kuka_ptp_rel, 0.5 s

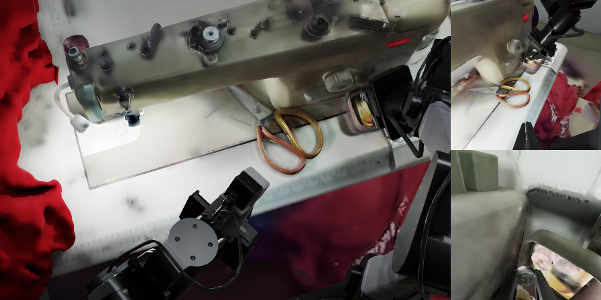R joints -36 92 44 -19 -23 49, 309 -383 32, 54 11 -84, -83 -14 -55, 20. L joints -67 79 40 15 -6 -3, 182 -127 163, 44 -79 -42, -87 -49 0, 0. Camera 19 -36 989, 27 -9 -96, -30 -95 0

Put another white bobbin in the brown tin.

R: PTP_REL {A1 -0.02, A2 -0.42, A3 -0.49, A4 -0.30, A5 -0.24, A6 0.02}
R: GRIP(15.8)
